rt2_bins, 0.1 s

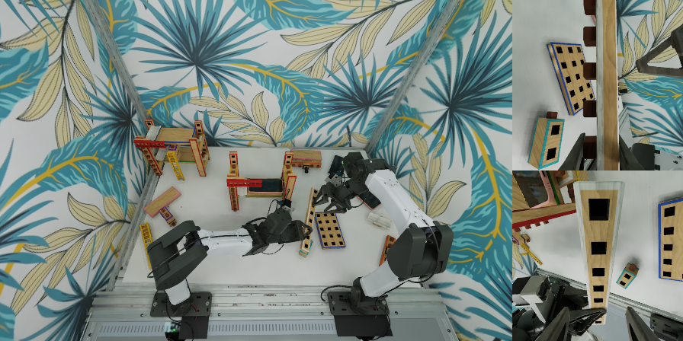R 280 -185 193, -4 56 -83, -21 -82 -54, 55. L 212 -132 140, 28 -85 -45, -20 -51 84, 27. Camera -114 65 896, 62 -2 -78, -1 -100 2

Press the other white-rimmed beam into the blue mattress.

0 129 129 127 128 128 128 108 128 128 128 128 128 128 255
